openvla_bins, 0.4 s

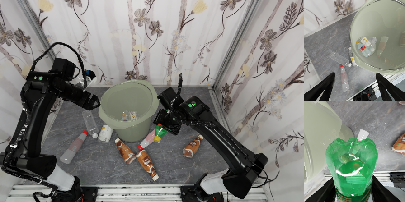R 49 114 698, -30 37 88, 87 49 8, 60. L -282 -2 695, 25 25 94, 87 37 -33, 89. Camera 869, 2 -64 -77

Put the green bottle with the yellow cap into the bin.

89 53 95 202 91 107 55 84 140 179 109 75 62 254
